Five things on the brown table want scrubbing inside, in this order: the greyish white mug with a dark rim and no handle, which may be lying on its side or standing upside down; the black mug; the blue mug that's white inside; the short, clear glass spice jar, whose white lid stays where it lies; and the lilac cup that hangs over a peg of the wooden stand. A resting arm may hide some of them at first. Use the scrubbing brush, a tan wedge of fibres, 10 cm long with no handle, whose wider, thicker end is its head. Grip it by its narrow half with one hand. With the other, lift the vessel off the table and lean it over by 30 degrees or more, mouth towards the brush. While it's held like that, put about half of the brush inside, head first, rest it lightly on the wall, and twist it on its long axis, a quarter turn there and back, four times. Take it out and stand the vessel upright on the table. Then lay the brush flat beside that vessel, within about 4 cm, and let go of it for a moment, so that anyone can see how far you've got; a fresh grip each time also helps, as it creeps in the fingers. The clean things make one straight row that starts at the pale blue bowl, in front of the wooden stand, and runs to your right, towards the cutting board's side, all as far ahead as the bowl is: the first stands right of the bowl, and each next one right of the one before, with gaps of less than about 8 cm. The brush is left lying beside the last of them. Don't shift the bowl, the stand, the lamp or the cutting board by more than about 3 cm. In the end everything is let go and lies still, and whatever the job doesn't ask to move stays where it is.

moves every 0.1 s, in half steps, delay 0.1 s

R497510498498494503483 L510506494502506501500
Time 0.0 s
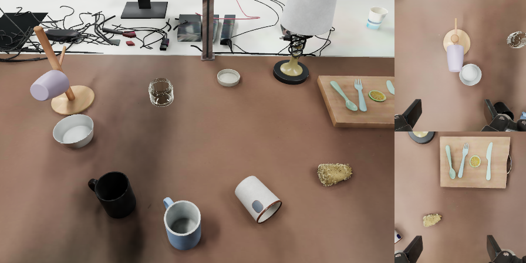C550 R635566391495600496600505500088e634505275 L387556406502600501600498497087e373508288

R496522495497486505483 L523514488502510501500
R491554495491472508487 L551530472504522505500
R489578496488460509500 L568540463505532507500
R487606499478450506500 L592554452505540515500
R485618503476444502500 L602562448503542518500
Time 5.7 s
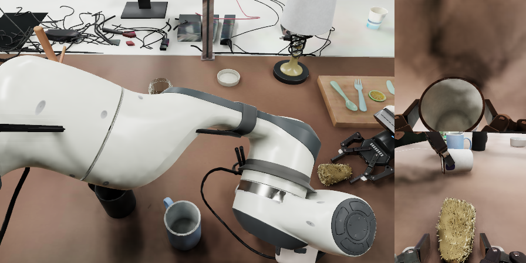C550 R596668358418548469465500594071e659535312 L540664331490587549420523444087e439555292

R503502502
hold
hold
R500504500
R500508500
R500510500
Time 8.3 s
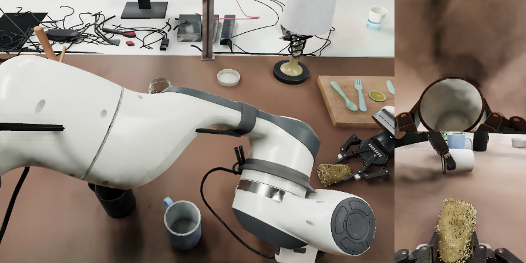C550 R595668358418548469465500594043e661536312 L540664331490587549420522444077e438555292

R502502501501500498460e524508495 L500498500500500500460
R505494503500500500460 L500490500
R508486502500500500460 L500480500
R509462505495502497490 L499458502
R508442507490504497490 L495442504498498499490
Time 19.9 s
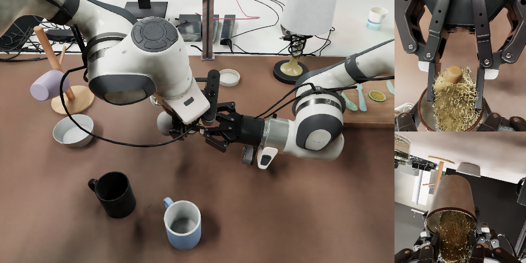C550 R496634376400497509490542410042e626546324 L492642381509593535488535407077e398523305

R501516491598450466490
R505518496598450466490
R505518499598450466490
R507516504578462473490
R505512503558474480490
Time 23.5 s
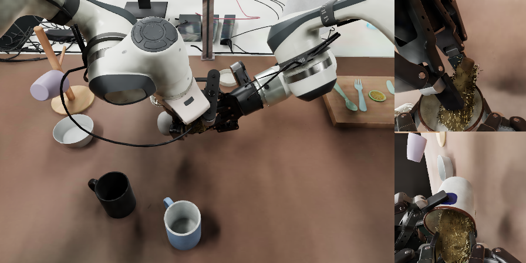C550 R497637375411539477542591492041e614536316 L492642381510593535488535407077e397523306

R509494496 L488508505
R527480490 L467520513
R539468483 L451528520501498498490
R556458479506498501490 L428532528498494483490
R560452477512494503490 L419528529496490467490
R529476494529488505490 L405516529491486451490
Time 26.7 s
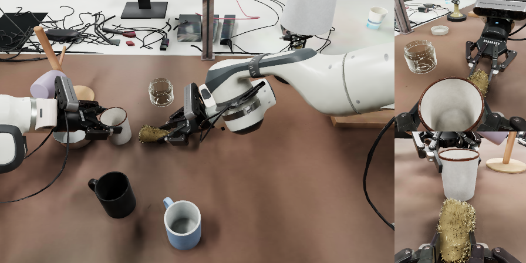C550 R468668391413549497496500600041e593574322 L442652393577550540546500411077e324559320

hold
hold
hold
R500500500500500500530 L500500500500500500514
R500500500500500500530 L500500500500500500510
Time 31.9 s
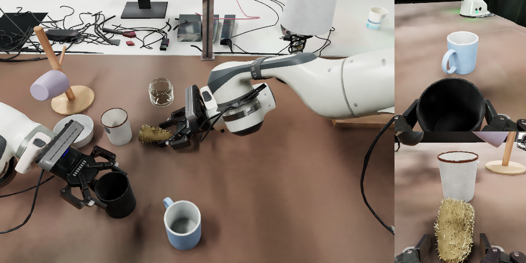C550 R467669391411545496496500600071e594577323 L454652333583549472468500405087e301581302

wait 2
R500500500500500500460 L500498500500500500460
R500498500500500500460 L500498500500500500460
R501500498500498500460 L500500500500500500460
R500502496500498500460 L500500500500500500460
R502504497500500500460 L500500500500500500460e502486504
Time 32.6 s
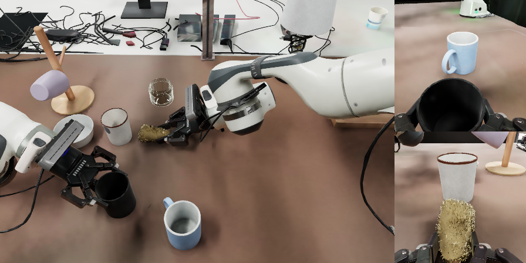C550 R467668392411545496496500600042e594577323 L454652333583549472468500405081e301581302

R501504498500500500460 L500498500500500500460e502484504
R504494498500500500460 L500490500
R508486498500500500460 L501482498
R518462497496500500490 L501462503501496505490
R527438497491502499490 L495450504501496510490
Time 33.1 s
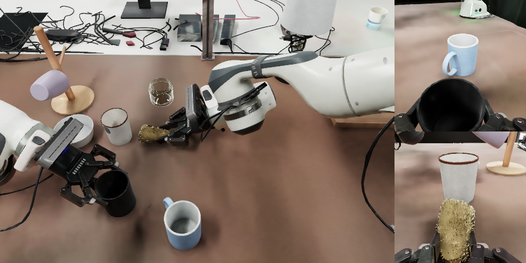C550 R468667391411545496496501600042e596572323 L454649334582549472468500405081e303574303

R546420487479500497490 L491460527502490529490
R561422475466500494490 L486482548502484545490
R574422464456498493490 L494502570506480559490
R578422460449500492490 L506506575508480562490
R572430456447502488490 L516512581514478559490
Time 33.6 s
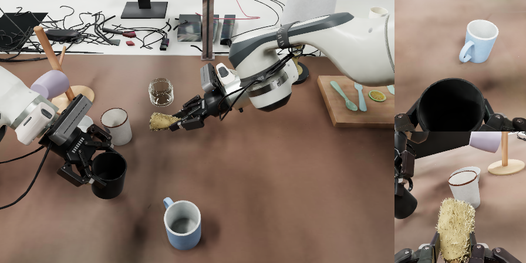C550 R483647386413546482498534594042e604554322 L451645346559579485483493402081e321545305

R563438458449502484490 L519512583520476558490
R546448460450506483490 L537506572526476547490
R541452461448508482490 L551502568532476541490
R531460462449512480490 L559494557534474529490
R523462465450514478490 L559488550535476523490
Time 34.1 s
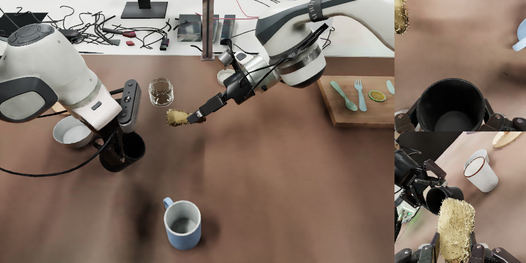C550 R495634376418546466513573567042e610541318 L460645363522596515505514401081e361518305

R510468467449518476490 L560484539533478514490
R502470464448518475490 L557484537532476512490
R503472471454516476490 L554480538532476512490
R507472476460514477490 L548476537531476513490
R509476484472508484490 L532484528522482510490
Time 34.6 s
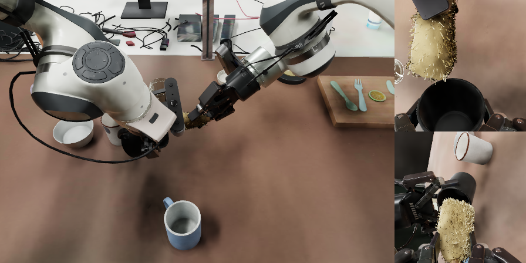C550 R497628369422547458539588526042e610536314 L474641371504590544521542412081e383516301

R510480487483504490490 L519494520511490509490
R506492494493502496490 L503498515504496505490
R502494497 L503494511
R499496497 L503494502
R501496498 L499496502
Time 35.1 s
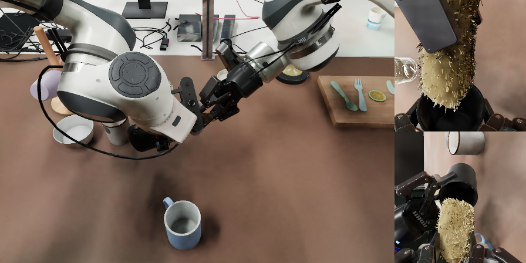C550 R498626368424547455544588518042e610535313 L477641373498588548523547415081e388518302

R501496498 L501494503
R501496498 L501494503
R499496497
hold
hold
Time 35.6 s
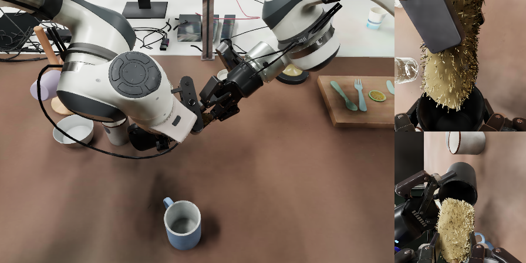C550 R498625368424547456544588519042e610535313 L476640374498587549524548415081e388517302

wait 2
R495502501
R490508501
R470522504
R453532505
R440538507
R443538507
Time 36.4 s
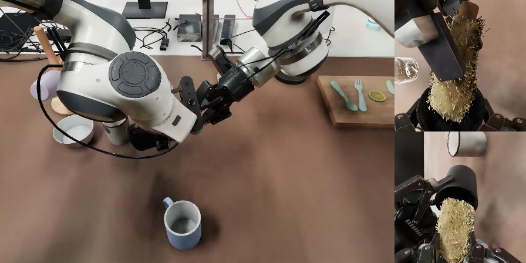C550 R490631368423547456543588519041e607539315 L476640374498587549523548415081e388517302

R460532509
R473528507
R487518506
R493512505
R498508503
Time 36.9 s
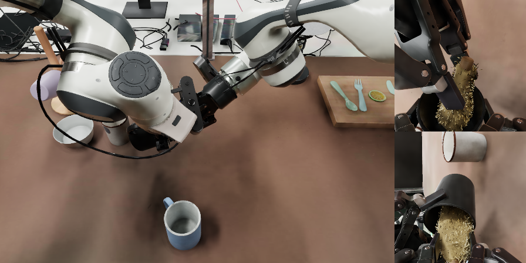C550 R483636369423546456543588518041e602547318 L476640374498587549524548415081e388517302

R499506502
R500506500
R500506500
R499504502
hold
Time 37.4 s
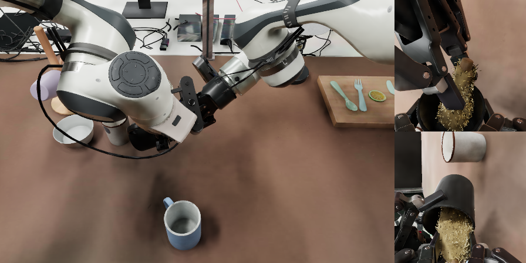C550 R483636369424547456543588519041e602547318 L476640374498587549523548415081e388517302

hold
hold
R501498498477510500490
R499496495454522499490
R500494493425538503490
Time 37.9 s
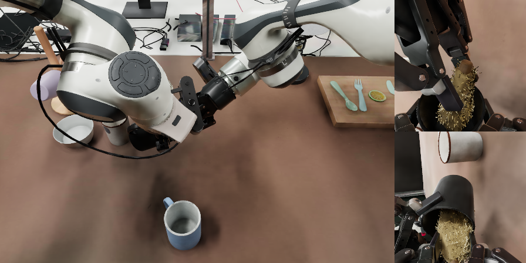C550 R483636369420540455545589500041e603548319 L477640374498587549523548415081e388517302

R498490492404548502490
R497488489397552503490
R494486490398550501490
R492484491397550499490
R492482493399552500490
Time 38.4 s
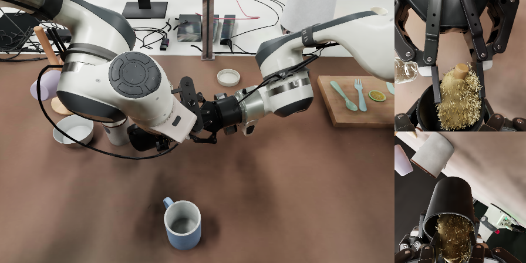C550 R481634369403505476523544413041e610551323 L476640373498587548523548415081e388517302

R496484495421542501490
R497484494442530501490
R497488494469512501490
R497492494493504500490
R499494495
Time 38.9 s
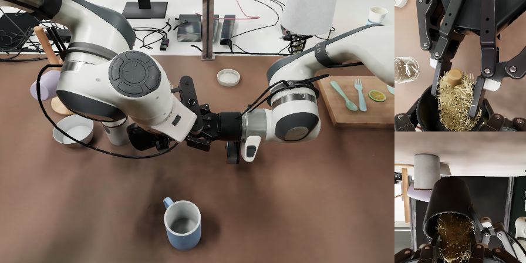C550 R481632369400499499501502400041e614547322 L476640374498587549524548415081e388517302

R499494495
R500494493
R499494495
R499496495
R499496495
R500498496
hold
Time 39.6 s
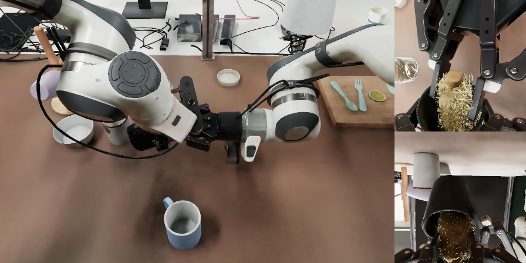C550 R481632369400499499501502400041e614547322 L476640374498587549523548415081e388517302

R500502496522488499490
R501504494544478500490
R503512495574460499490
R505520496597450500490
R504524500603446497490
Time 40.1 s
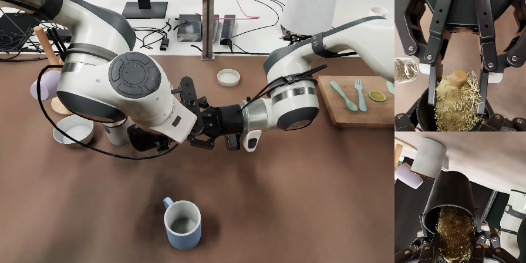C550 R482632367403505475524552418041e611548322 L477640373498587548523547415081e388517302

R504526505601448496490
R503524506603448497490
R506522510603448497490
R506516510580460497490
R505512512559474497490
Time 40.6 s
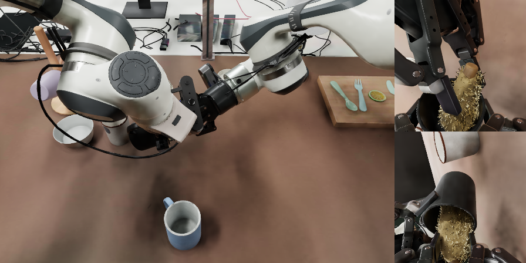C550 R483635368419537454543590497041e604549320 L476640374498587549524548415081e388517302

R504508509507498500490 L500502496
R504504505464520498490 L500502496
R502500501425538503490 L502502497
R500496500405548501490
R497492498398552501490
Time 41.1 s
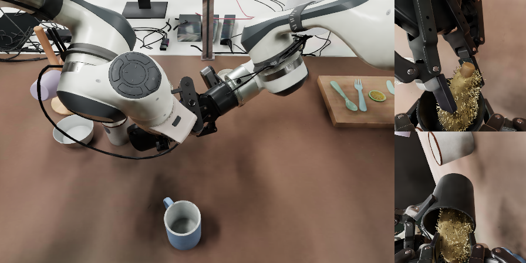C550 R483635368413524458541583461041e606549321 L477640373498587549523548415081e388517302

R495490497397552499490
R491488499397552499490
R493488500399552500490
R495490501420540498490
R497492501441530498490
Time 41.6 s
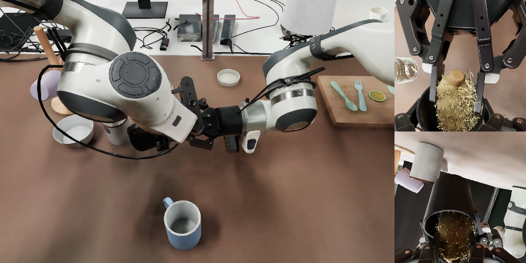C550 R481632369400499493507515401041e613549323 L477640373498587549524548415081e388517302

R497494498494502499490
R500504493539482500490
R504512493574460499490
R505522496595450499490
R505526499602446499490
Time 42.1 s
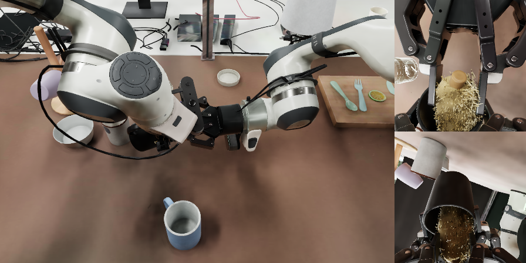C550 R482632367403505475524552418041e611548322 L477640373498587549523548415081e388517302

R505526503603448497490
R505524507603448497490
R506520510603448497490
R505516512581460496490
R505514512559474497490
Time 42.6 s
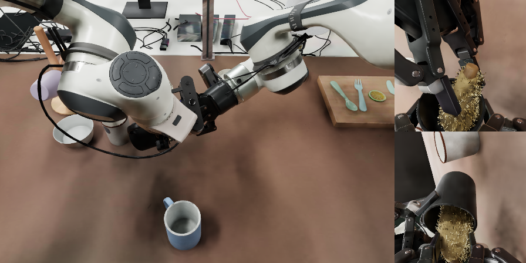C550 R483635368421541454544590504041e604549320 L477640374498587549524548415081e388518302

R503510506507498500490 L500502496
R502502504464520498490
R502498501425538503490
R500494500403548500490
R497492498398552501490
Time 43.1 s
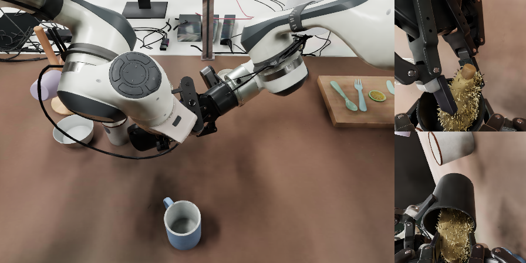C550 R483635368413524458541582461041e606549321 L477640373498587549523548415081e388518302

R494490499399552500490
R491488499397552499490 L498498503
R495488501397552499490
R495490501420540498490
R496492500443530499490
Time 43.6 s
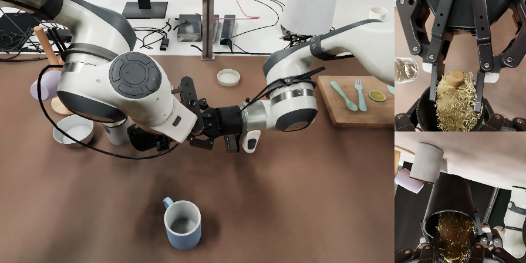C550 R481632369400500493507515401041e613549323 L477640373498587549524548415081e388517302

R497496498494502499490
R500504493537482500490
R504512493574460499490
R503520495595450499490
R504526498602446499490
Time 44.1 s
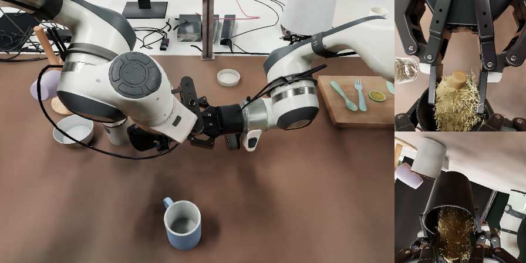C550 R482632367403505475524551418041e611548322 L477640373498587549524548415081e388517302

R505526503603448497490
R506524506603448497490
R507522508603448497490
R505516512583460497490
R505516512559474497490
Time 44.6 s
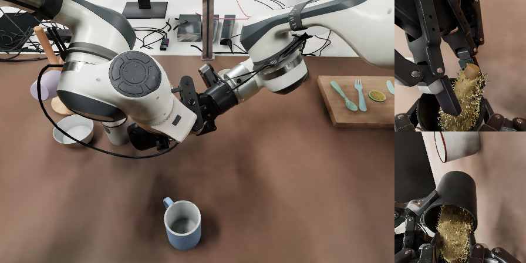C550 R482635368421541454544590505041e604549320 L476640374498587549524548415081e388517302

R505510507507498500490 L500502496
R505504503464520498490 L500502496
R502500501426538501490
R500496500403548500490
R495492497396552500490
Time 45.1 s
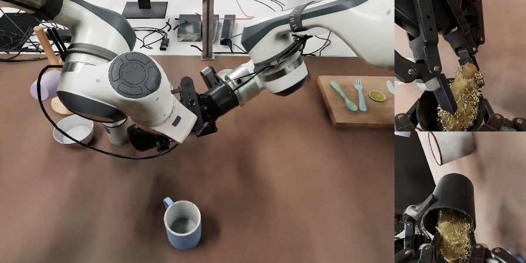C550 R483635368413524458542582461041e606549320 L477640373498587549523548415081e388517302

R495490497398552501490
R492488498399552500490
R493488500397552499490
R495490501420540498490
R496492500443528499490
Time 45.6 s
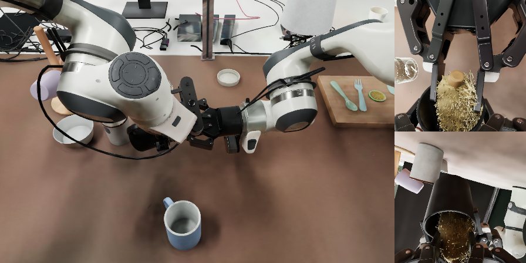C550 R481632369400500493507515401041e612549323 L477640373498587549523548415081e388517302

R497496498494502499490
R501504494537482500490e483504497
R504510493574460499490
R506520494595450499490
R504524498603446497490
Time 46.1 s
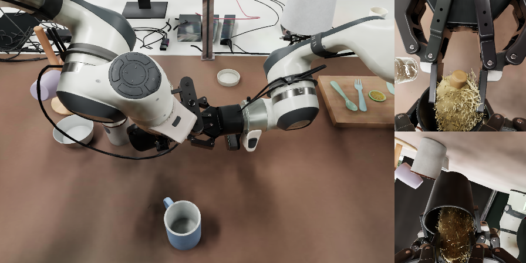C550 R482632367403506475524551418040e610548321 L476640373498587549523548415081e388517302

R505526503603448497490
R505524507603448497490
R506522510603450497490
R506518510580460497490
R506514510559472497490
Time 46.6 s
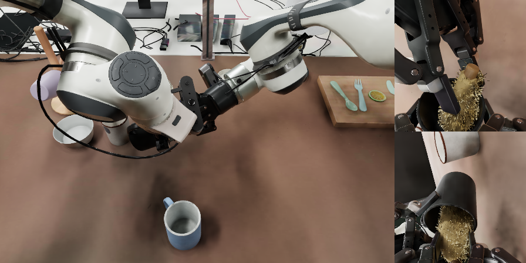C550 R483635368421541454544590504040e603548319 L476640374498587549524548415081e388517302

R506512510531486499490
R504508509508498498490
R503506506
R502504508
R502504508
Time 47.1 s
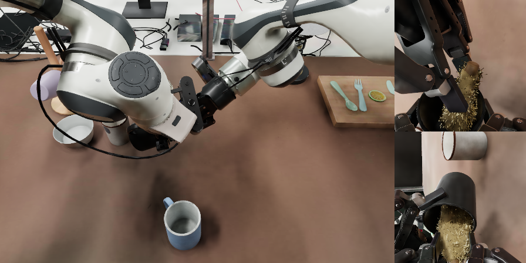C550 R483636368424546455543588518040e601547317 L476640374498587549523548415081e388517302

R502504508
R500504507
R500502504
hold
hold
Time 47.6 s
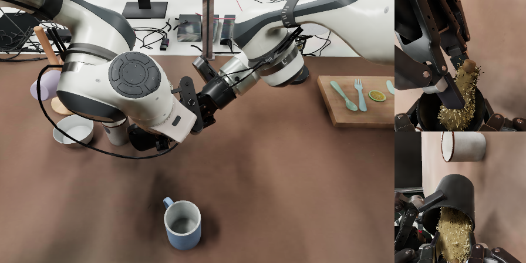C550 R483636369424546455543588518040e601546317 L476640374498587549523548415081e388517302

hold
R504498500 L493504500
R510494499 L487508502
R527480497 L467520502
R542470494 L451528504501498498490
R554460494 L458524506508482491490
R555458492501500503490 L480514507513466485490
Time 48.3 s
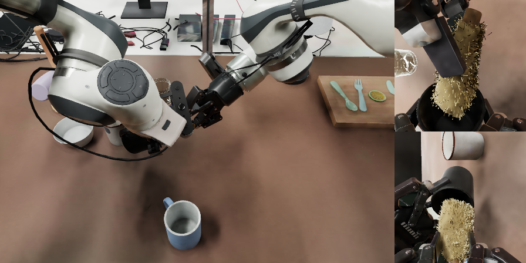C550 R491632369424547455544588518040e604542316 L468645375497587550530548418081e387517302

R547476499510498506490 L500504507520458481490
R544498507520496509490 L502502513521454480490
R540530523529492514490 L502502520521456475490
R539546532534490517490 L502504524522456474490
R534556541538490517490 L502502524525458473490
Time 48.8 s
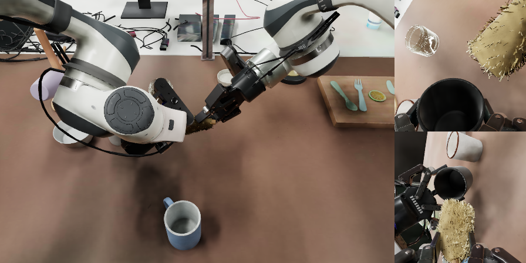C550 R503635373423549460535586538040e610537315 L468644379491577563569551448081e390518302

R525556540542488519490 L502498524525458473490
R511550536543488518490 L500498528525462468490
R502544536543488518490 L497498533526464467490
R495538536543488518490 L494502534527466465490e520510505
R492534534542488519490 L494502534527468465490e522512506
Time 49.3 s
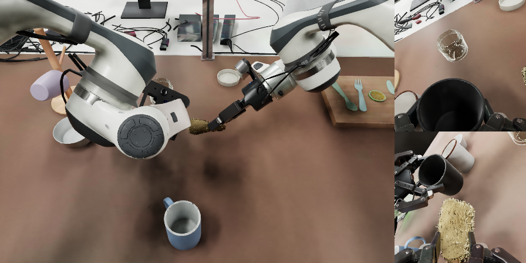C550 R508649383419551471517567572040e612544320 L467643387486564576594534489081e394521304

R487530531543488518490 L494504534528472463490
R483526529543488518490 L488508537529474461490
R472520528546488517490 L488520530523482467490
R468518528547488518490 L493524521518486473490
R465516524547488518490 L498532508508492486490
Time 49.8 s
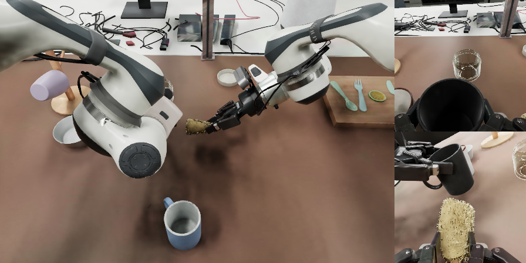C550 R503657390415550481498533594040e612552324 L465645395487550586599502514081e397524307

R462512522546488517490 L498536503
R467510518539490516490 L500536500
R470512513532492512490 L500528500
R483518506518496508490 L501518498
R490522506509500505490 L501512498
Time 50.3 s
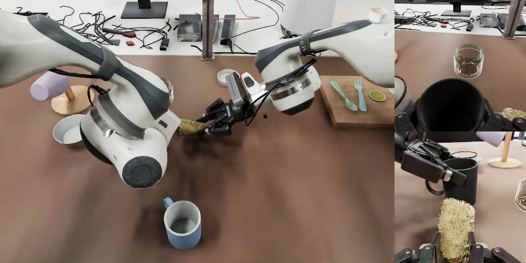C550 R497663393412546488487502599040e611560327 L465651395487549586599500515081e399528310

R495520504 L498508499
R495516504 L500506500
R495506504 L500506500
R496502502 L498506499
R495498501 L498504499
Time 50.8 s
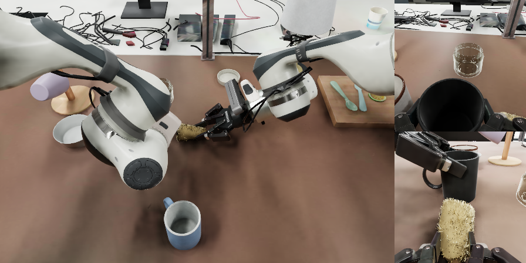C550 R497668394411545489487500599040e611564328 L465651395487549586599501515081e399529311

R496498500 L498504499
R496498500 L498504499
R497498501 L498504499
R497498501 L498504499
L498504499
L498504499
L498504499
L498504499
R499498502500500500531 L499504497500500500514
R500498500500500500531 L499504497500500500506
R500498500500500500531 L499504497500500500506
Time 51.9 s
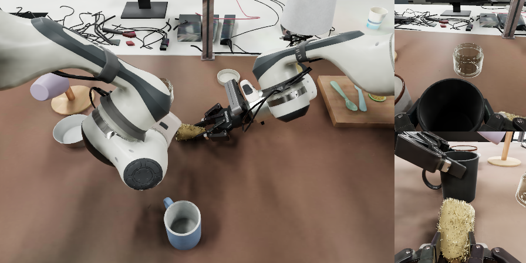C550 R496667394411545489488500599049e610564328 L465652395487549586599501515085e399529311

R500500500500500500522
R500500500500500500512
hold
R507496500 L501496494
R513494501 L502494489
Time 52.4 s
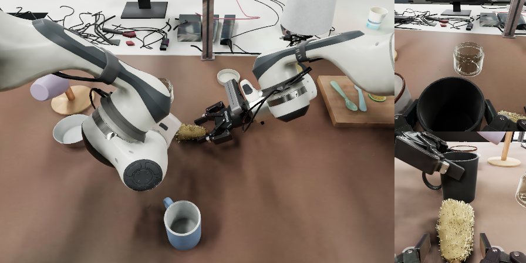C550 R496667394411545489488500599071e611563328 L465652395487549586599501515087e399528310

R522492501 L503482471
R525488501 L504474456
R526488499 L508460433
R526488499 L511452421
R526490499 L521444408504496498500
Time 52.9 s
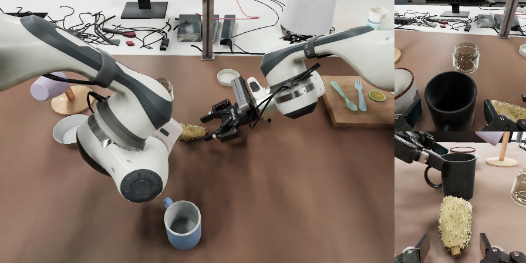C550 R502665395411545489488500599071e614561328 L468645383487549586599500514087e400523303

R527490502 L529438401506494497500
R523490500 L536442396508492498500
R519492499 L536448396508492498500
R509496496 L536462396505494499500
R504498498 L536472394505494499500
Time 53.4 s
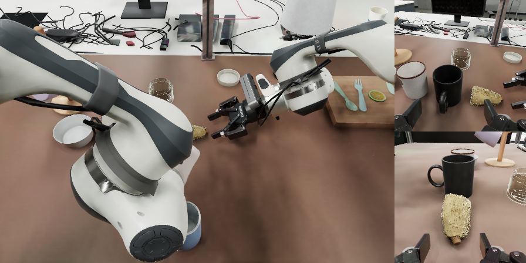C550 R507663396411545489488500599071e617558328 L478631357485544589598496518087e403517290

L536486389503494499500
L537498387
L534520388496496502500
L530530388495496504500
L528544387494498506500
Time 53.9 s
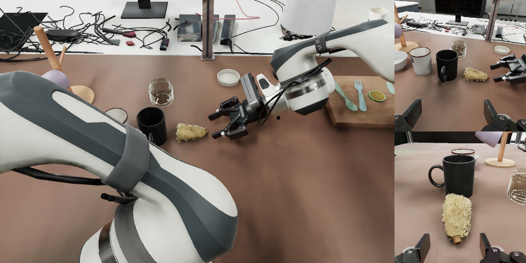C550 R507663395411545489488500599071e617557327 L487633327483544588598496520087e412520285

L526550386493500505500
L522546397494500503500
L520534410494498503500
L514514439e532520477
L510506459e520510477
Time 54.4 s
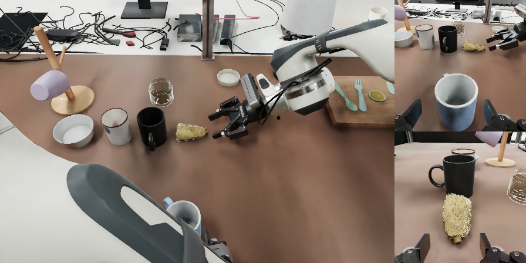C550 R507663395411545489488500599071e617557327 L494642302483548586598500520087e424528284

L502500485
L498500496
L496500502
hold
hold
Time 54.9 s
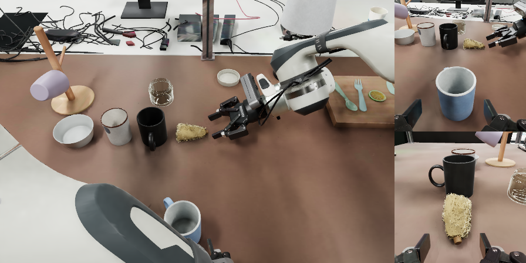C550 R507663395411545489488500599071e617558328 L494642301482548586598500520087e426529282

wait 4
R490504501500496500500 L497506512
R482510503500492500500 L497510526
R466518503498492499500 L492526553
R460524502498494499500 L491538571
R462522499 L489540567
